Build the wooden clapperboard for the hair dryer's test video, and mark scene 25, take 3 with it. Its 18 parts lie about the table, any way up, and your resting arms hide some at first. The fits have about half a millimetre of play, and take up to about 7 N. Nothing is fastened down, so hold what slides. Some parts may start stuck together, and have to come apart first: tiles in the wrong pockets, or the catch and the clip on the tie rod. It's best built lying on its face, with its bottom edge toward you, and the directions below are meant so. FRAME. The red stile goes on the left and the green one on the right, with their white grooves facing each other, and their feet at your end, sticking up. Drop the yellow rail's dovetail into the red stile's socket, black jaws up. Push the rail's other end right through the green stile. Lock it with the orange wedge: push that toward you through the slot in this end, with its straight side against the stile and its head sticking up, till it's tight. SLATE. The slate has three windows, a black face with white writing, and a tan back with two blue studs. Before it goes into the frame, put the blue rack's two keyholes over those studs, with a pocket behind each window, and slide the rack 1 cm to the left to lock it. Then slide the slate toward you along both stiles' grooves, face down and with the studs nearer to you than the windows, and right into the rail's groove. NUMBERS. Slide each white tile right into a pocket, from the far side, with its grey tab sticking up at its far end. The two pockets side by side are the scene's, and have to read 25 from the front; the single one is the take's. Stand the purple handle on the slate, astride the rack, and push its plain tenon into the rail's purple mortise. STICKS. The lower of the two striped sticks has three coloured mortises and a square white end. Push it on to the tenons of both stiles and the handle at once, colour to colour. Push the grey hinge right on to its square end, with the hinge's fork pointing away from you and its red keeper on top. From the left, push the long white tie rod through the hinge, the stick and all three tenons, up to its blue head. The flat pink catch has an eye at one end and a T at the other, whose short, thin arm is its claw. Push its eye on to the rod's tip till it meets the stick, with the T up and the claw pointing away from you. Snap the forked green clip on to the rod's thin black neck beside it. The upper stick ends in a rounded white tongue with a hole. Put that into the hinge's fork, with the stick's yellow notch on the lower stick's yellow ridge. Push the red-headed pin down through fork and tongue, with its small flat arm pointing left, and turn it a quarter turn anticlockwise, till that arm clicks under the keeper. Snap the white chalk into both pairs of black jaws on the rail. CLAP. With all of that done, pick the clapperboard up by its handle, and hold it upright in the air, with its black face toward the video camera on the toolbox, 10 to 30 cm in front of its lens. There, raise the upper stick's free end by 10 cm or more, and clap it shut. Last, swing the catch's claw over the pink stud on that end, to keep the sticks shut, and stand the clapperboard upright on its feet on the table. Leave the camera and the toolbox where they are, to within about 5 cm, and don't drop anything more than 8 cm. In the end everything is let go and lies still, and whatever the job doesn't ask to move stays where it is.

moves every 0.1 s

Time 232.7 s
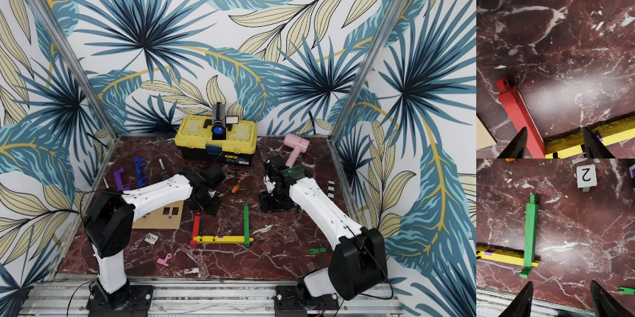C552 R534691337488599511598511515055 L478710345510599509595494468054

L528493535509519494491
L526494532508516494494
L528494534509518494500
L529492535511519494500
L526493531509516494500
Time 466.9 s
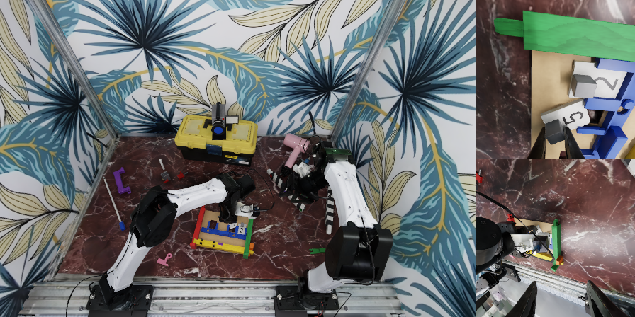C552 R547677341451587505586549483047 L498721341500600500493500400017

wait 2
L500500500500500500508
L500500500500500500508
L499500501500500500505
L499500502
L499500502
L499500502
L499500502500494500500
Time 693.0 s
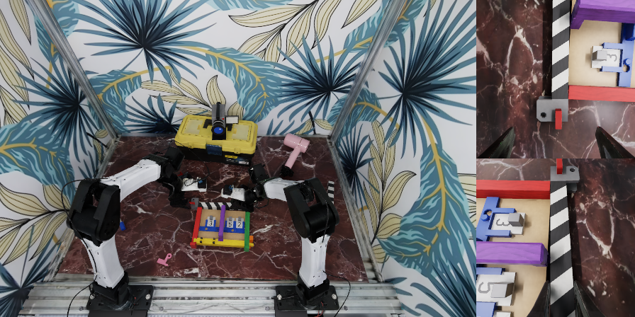C552 R498721356430572502502499600021 L459711358538592498500498400081

R491500499 L495500502502500503500
R491500499 L498502501
R491500499
R491500499
R491500499
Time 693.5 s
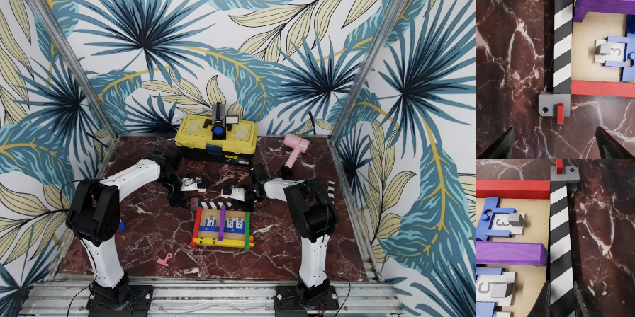C552 R498721356430572502502499600021 L457711359536593499500499400081

R491500499
R491500499
R491500499
R491500499
R491500499
R493500498
R494499497499501502490
R495499496499502501490
R496499495
R498499494499503501490
R499499493498504501490
R498499493497504501490
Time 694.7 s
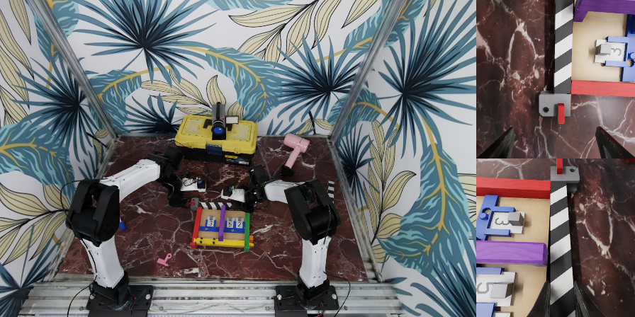C552 R499721356430572505502495600022 L457711359536593499500499400081

R497499493496503501490
R496499493495502501490
R496499493495502501490
R496499493495502501490
R496499493495502501490
R496499493495502501490
R496499493495502501490
R496499493495502501490
R496499493495502501490
R496499493495502501490
R496499493495502501490
R496499493495502501490
R498499493498503501490
R499499492500503501490
R499499492500503500490
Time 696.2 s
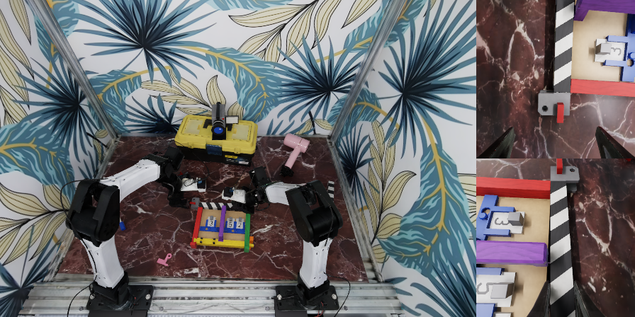C552 R499721355430571507504494600021 L458711358536593499500499400081

R497499494
R496499495
R496499496
R496499496
R496499496
R497499496
R497499496
R497499496
R496499496
R496499496
R497499496
R497499496
R497499495
R497499494499502500490
R498499493
R499499492500503501490
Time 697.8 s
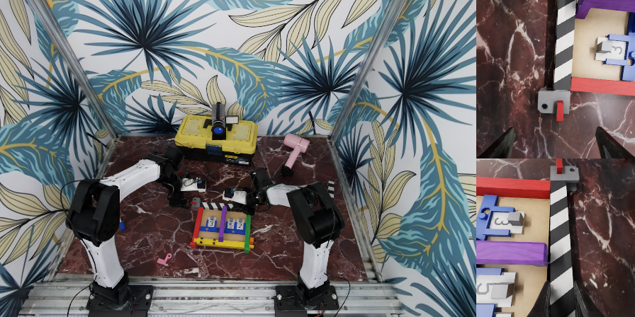C552 R500721355430571509506493600021 L458711358536593499500499400081

R498499493
R497499494
R496499496
R496499496
R495499496
R495499496
R496499496
R496499496
R496499496
R495499496
R496499496
R496499496
R496499496
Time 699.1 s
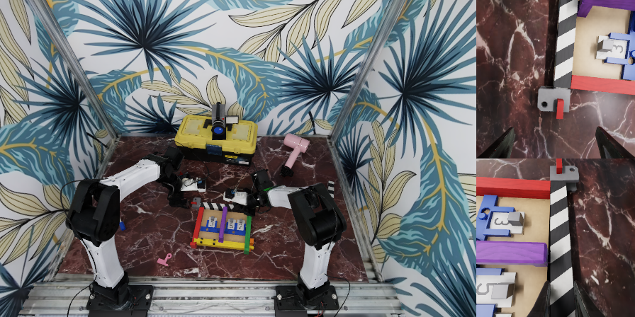C552 R501721354430571511508493599021 L458711358536593499500499400081

R495499496 L500477499499500500460
R495499496 L501453498499500500460
R496499496 L509434492500500501474
R496499496 L517425484501501501494
R496499496 L526430468499502503500
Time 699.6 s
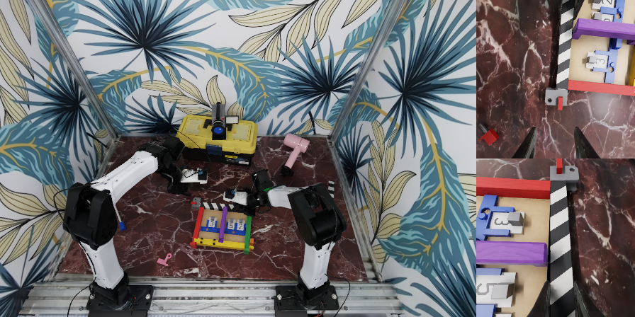C552 R501721354430571511508493599021 L462694358537593500498501400037

R495499496 L530440458497502505500
R495499496 L528459458496500507500
R496499496 L523472461496498507500
R496499496 L520479466498497507500
R496499496 L511483479500496505500
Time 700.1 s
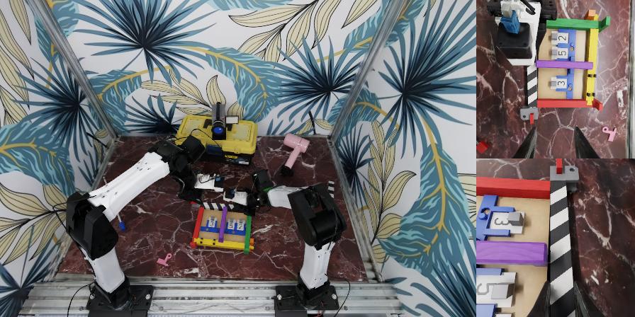C552 R501721354430571511508493599021 L476682342532595492492495400036

R495499496 L514486481502497504500
R495499496 L518489480504497504500
R496499496 L525491477504498504500
R496499496 L520491482504499502500
R496499496 L519497485505498501500
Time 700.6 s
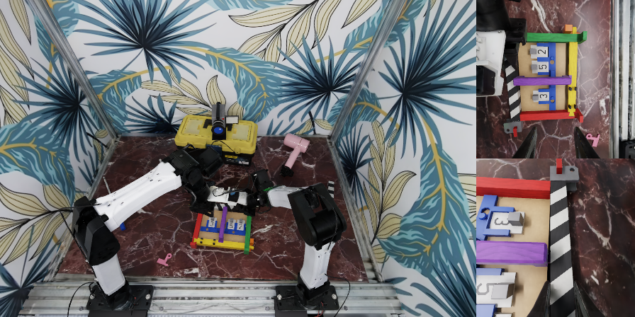C552 R501721354430571511508493599021 L485682331527596490490493401036

R495499496 L520503487505497501500
R495499496 L525509483506498501500
R495499496 L520507486505498501500
R496499496 L519512489505498500500
R496499496 L519518492505497500500
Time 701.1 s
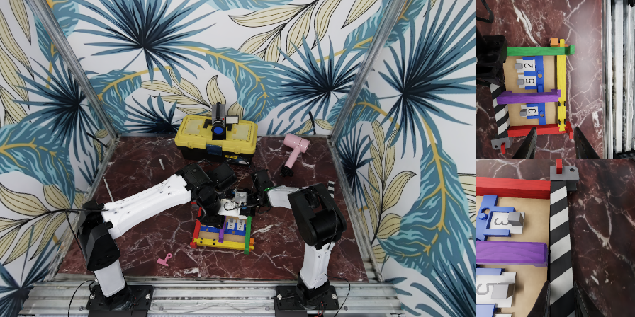C552 R501721354430571511508493599021 L493687322525597491488494401036

R496499496 L521525489505497501500
R495499496 L519518493505498500500
R495499496 L519523495505498499500
R496499496 L518531498505497500500
R496499496 L517539497505497501500
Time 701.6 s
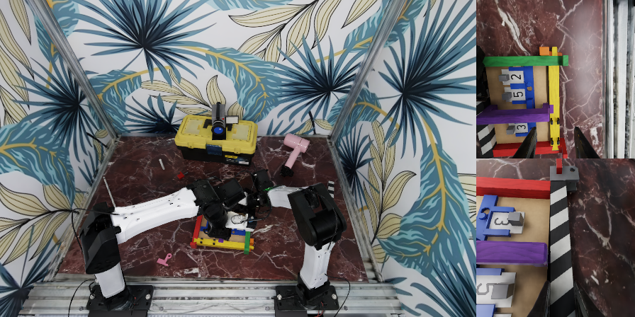C552 R501721354430571511508493599021 L498696316524597493488496401036

R495499496 L516531499505498500500
R495499496 L513527503504498499500
R496499496 L510523508504498498500
R495499496 L507524509504498499500
R496499496 L506523508504498500500
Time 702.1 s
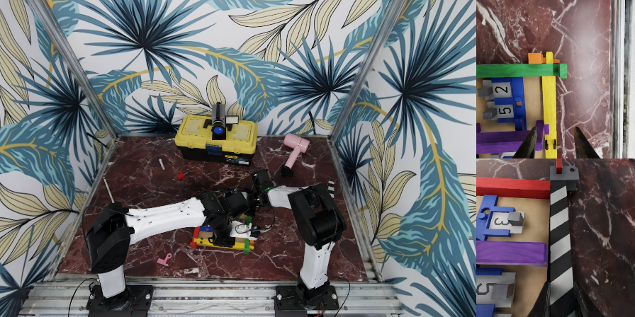C552 R501721354430571511508493599021 L501706314524597493488496401036

R496499496 L505519508504498500500
R495499496 L505515508504498500500
R495499496 L504514507503498500500
R496499496 L503514507503498500500
R496499496 L502515506503498501500
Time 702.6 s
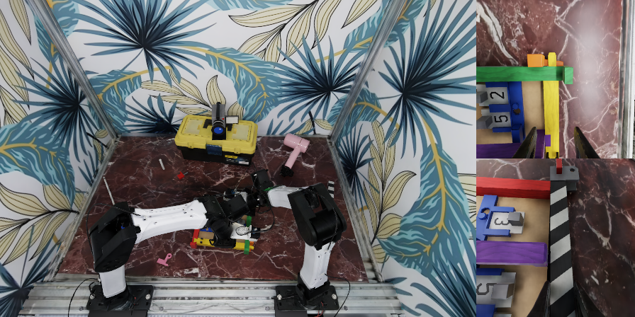C552 R501721354430571511508493599021 L501711314525597494489497401036

R496499496 L502515506503499501500
R495499496 L503512506503499501500
R495499496 L502509506503499501500
R496499496 L502506505503499501500
R496499496 L501505505503499501500
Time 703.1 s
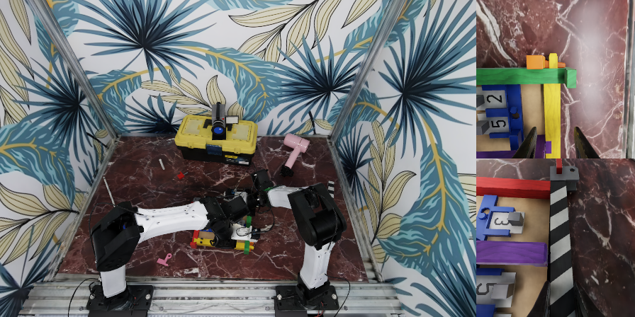C552 R501721354430571511508493599021 L502713315525597495489498401036

R495499496 L500506505
R495499496 L500506505
R496499496 L500505504
R496499496 L500503502
R496499496 L500501501
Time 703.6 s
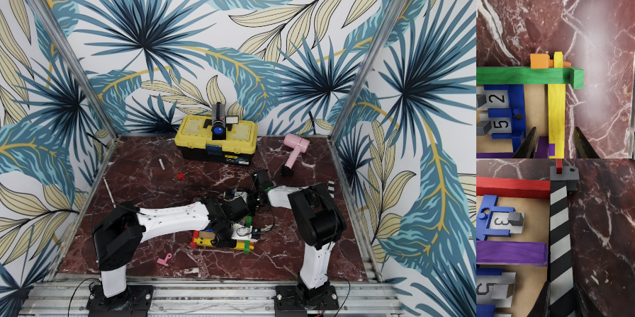C552 R501721354430571511508493599021 L502714316524597497489500401036

R495499496
R495499496
R495499496
R496499496
R496499496
R496499496 L502506499
R495499496 L503511498
R495499496 L504515498
R496499496 L504512499
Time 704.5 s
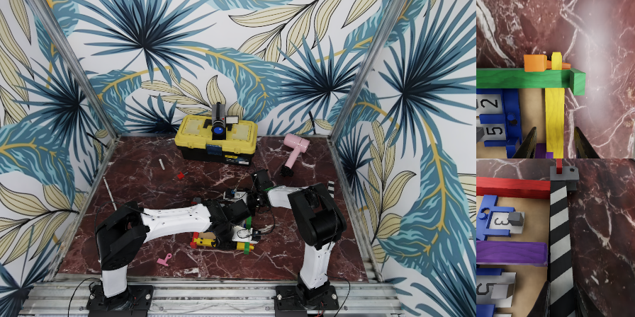C552 R501721354430571511508493599021 L502717315523597497489499401036

R496499496 L505508501
R495499496 L505506501
R495499496 L505507501
R496499496 L504509500
R496499496 L503510500
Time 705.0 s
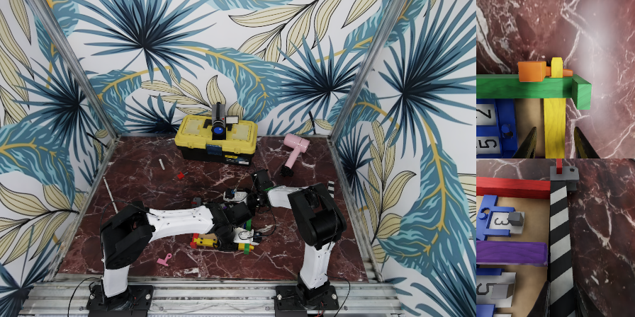C552 R501721354430571511508493599021 L503720315524597497489500401036

R496499496 L503508500
R495499496 L502504501
R495499496 L502502501
R496499496
R496499496
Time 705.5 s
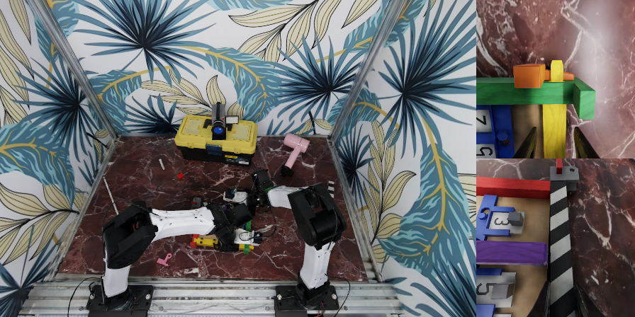C552 R501721354430571511508493599021 L504722315524597497490500401036

R496499496 L500501500500500500473
R495499496 L500501500500500500473
R495499496 L500501500500500500486
R496499496 L500501500500500500491
R496499496 L500501500500500500491
R496499496 L500501500500500500491
R495499496
R495499496
R496499496
R496499496
R496499496
R495499496
R495499496
R495499496
R496499496
R496499496
R496499496
R495499496
R495499496
R495499496 L500500503
R496499496 L500500505
R496499496 L501500508
R496499496 L501500509
R495499496 L502500510
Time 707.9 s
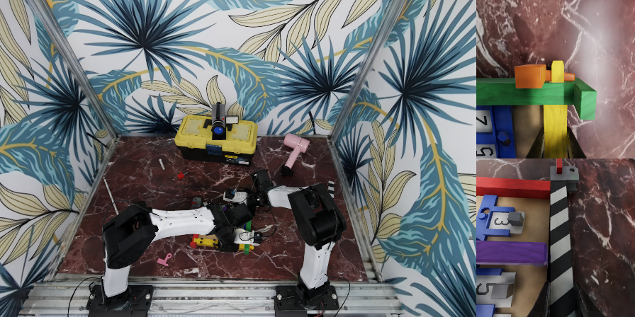C552 R501721354430571511508493599021 L504722315524597497489500401019

R495499496 L503500513
R496499496 L503500512
R496499496 L502500512
R495499496 L502500512
R495499496 L502500512
R495499496 L502500512
R496499496 L502500512
R496499496 L502500512
R496499496 L502500512
R495499496 L502500512
R495499496 L502500512
R495499496 L502500512
R496499496 L502500512
R496499496 L502500512
R496499496498500500490 L502500512
R497499496497501501490 L502500512
R497499496496501501490 L502500512
R497500495494502501490 L502500512
R496500494493502502490 L502500512
R497500494492502502490 L502500512
R497500493491502502490 L502500512
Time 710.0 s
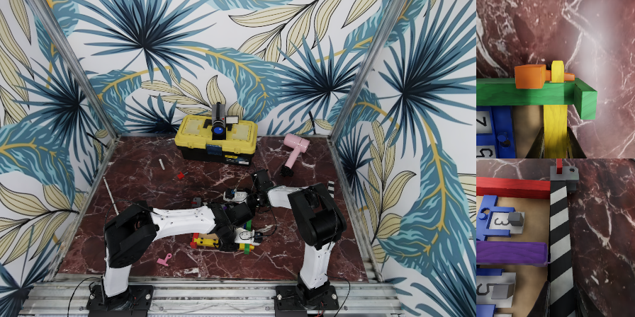C552 R501721354430571511508493599021 L504722315524597496489498401020

R496500491490502502490 L502500512
R496500491492502502490 L502500512
R496500490493502502490 L502500512
R496500490494502502490 L502500511
R496500490494502502490 L501500511
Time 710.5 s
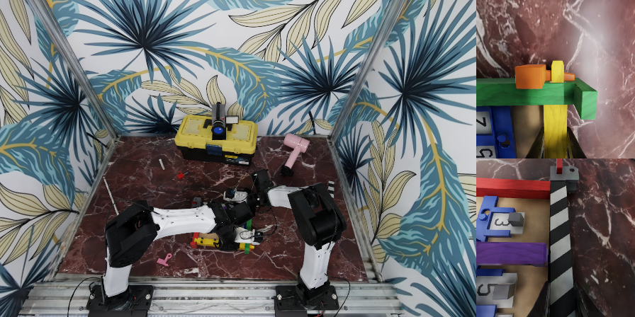C552 R501721354430571511509494599021 L504722315524597496489498401020

R496500490494502502490 L501500510
R496500490493501502490 L502500510
R496500490493501502490 L501500510
R496500490493501502490 L501500510
R496500490493501502490 L502500510
R496500490493501502490 L501500510
R496500490493501502490 L502500510
R496500490493501502490 L502500509
R496500489493501502490 L502500509
R496500489493501502490 L502500509
R496500490493501502490 L502500509
R496500489493501502514 L502500509
R496500489493501502500 L502500509
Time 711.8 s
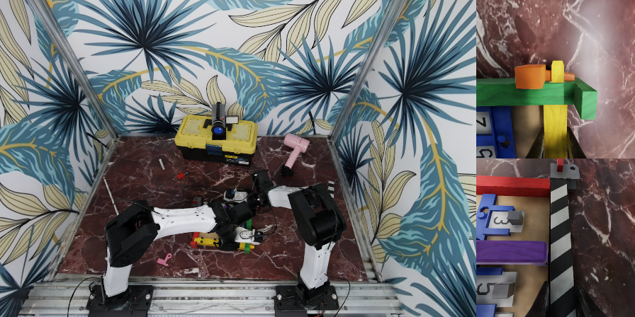C552 R502722354432572511510494599029 L504722316523597495489498401020

R495499490494501502500 L502500509
R491494492495499505491 L502500508
R491494492496499505491 L502500508
R492494494497499504495 L502500508
R492494496498499504500 L502500508
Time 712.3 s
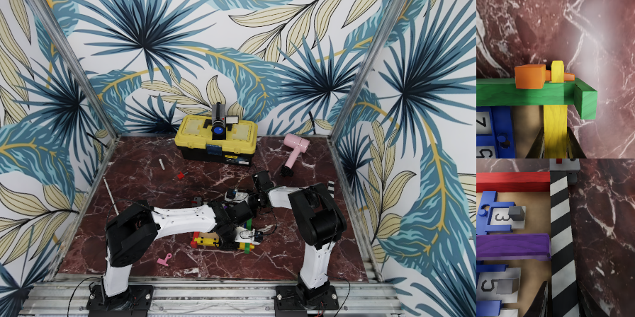C552 R502723353432573510513498599026 L504722316523597495489498401020

R493494496499498503500 L502500508
R493494497499498503500 L502500508
R493494495498497503500 L502500508
R494495493497496504500 L502500509
R494495491496495504500 L502500508
R495495489494494504500 L502500508
R495495490495494504500 L502500509
R495495490495494504500 L502500508
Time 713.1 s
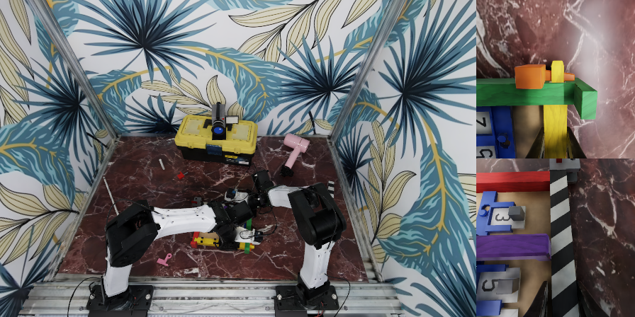C552 R502723353433573509512499599026 L504722316523597495489498401020

R495495490495495504500 L502500508
R495495490495495505500 L502500508
R494495490496495505500 L502500508
R494495490496496505500 L502500508
R494495490496496505500 L502500508
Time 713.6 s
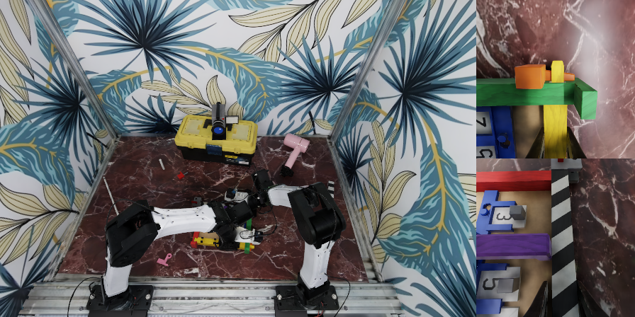C552 R503723353433574508511500599026 L504722316523597495489498401020

R495495490496496505500 L502500508
R495495490496496505500 L502500508
R494495490496497505500 L502500509
R494495490496497505500 L502500509
R494495490496497505500 L502500509
R494495490496497505500 L502500508
R493495493497496505500 L501500511502498499490
R492496496497495505500 L501500513502497499490
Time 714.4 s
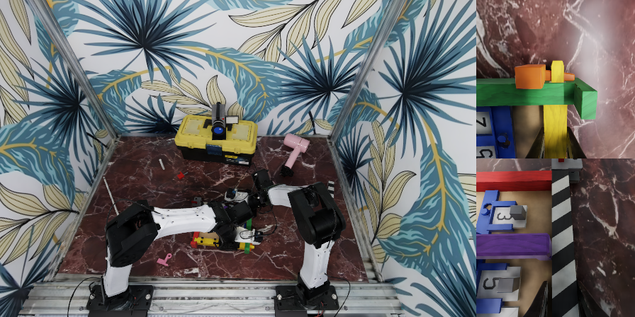C552 R503723353433574507511500599026 L504722316523597495489497401020

R491495498497495505500 L501500515502495499490
R490496501499495505500 L500500517502493499490
R489496503501495504500 L500501519502492499490
R488496506502495504500 L500501521502491499490
R488495508503495504500 L500501521502491499490
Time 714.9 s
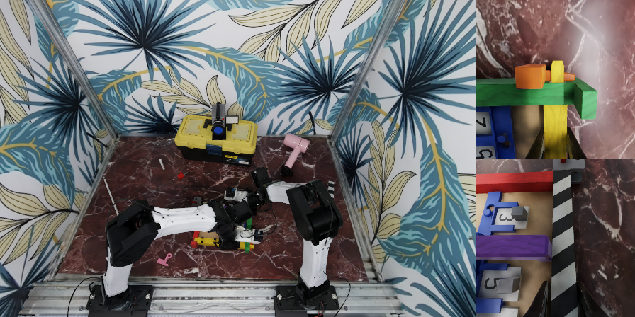C552 R502723353432573502508504600026 L505722316524597495490497401020

R488495510504495504500 L499501520502491499490
R489495511504495504500 L499501519503492500490
R489495513505495504500 L499501518503493500490
R490495512506496504500 L499501517503494500490
R491495511506497504500 L499501516503495500490
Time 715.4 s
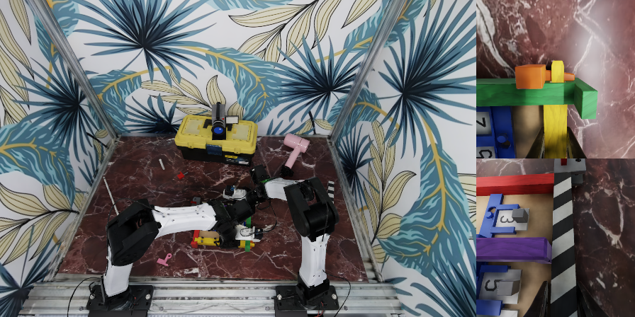C552 R501723354431573498504506600026 L505722317524597495493496400020

R492495511507498503500 L499501516503495500490
R492495511506498503500 L499501516503495500490
R492495511506498503500 L499501516503495500490
R492494511507498503500 L499501516503495500490
R493495511507499503500 L499501516503495500490
